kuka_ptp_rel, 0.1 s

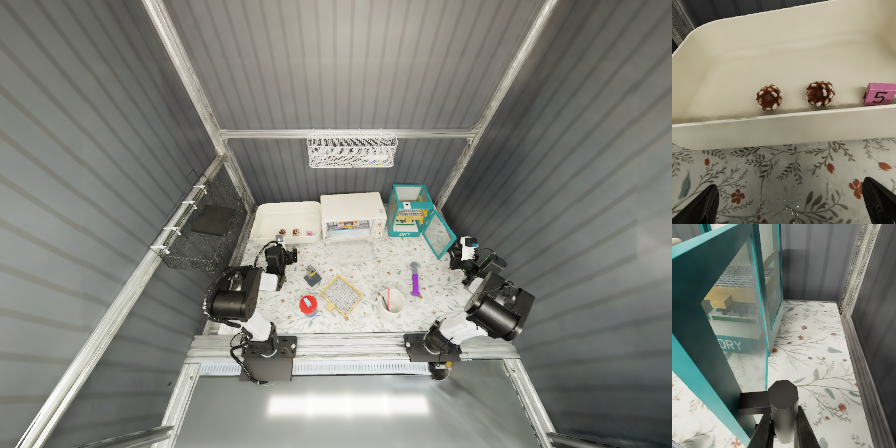R joints -45 87 29 34 -50 -19, 343 -461 139, 95 13 -27, 13 -99 -1, 14. L joints -4 94 25 44 -10 2, 399 306 74, 90 11 -43, 6 -99 -11, 93. Camera -115 49 882, 63 0 -77, -1 -100 -1

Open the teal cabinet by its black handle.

R: PTP_REL {A1 -0.02, A2 0.15, A3 -0.03, A4 0.17, A5 -0.02, A6 -0.02}
R: GRIP(12.5)
